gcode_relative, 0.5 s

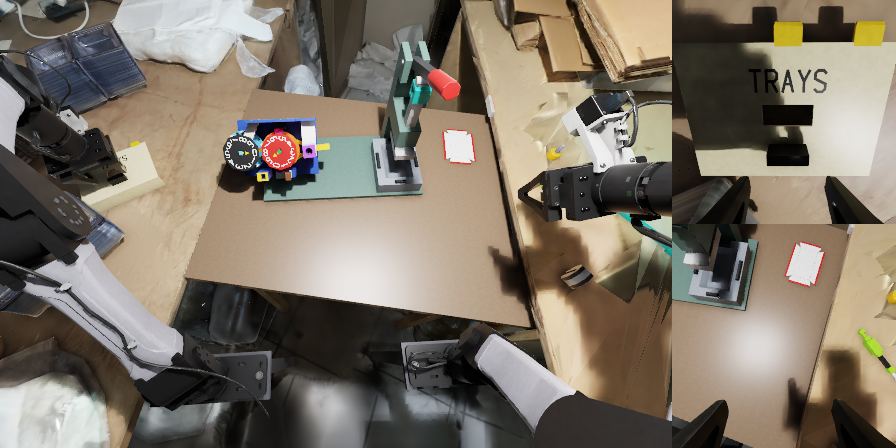R 240 -334 228, 52 9 -85, 16 -99 0, 77. L 408 474 78, 11 6 -99, 45 -89 0, 55. Camera 32 10 599, 41 -4 -91, -6 -100 1

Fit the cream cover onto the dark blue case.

T1 G91 G1 X-0.2 Y-0.3 Z-0.1 A0.0 B0.0 C0.0 S76.9
T2 G91 G1 X0.0 Y-0.4 Z-14.4 A0.2 B0.3 C0.4 S54.7
